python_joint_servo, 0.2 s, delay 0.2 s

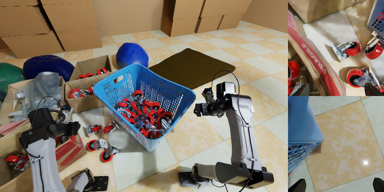R joints -13 78 98 -83 -7 -11, 279 -350 297, 46 2 -89, 1 -100 -2, 92. L joints 30 59 71 -67 15 29, 236 394 255, 60 5 -80, -4 -100 -8, 76. Camera -90 13 833, 68 -4 -73, -4 -100 1
right.servo_j([-0.221, 1.357, 1.712, -1.457, -0.123, -0.195])
right.gripper.move(0.092)
left.servo_j([0.524, 1.033, 1.244, -1.178, 0.267, 0.502])
left.gripper.move(0.076)

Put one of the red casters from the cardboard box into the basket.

left.servo_j([0.708, 1.137, 1.381, -1.315, 0.160, 0.334])
left.gripper.move(0.078)
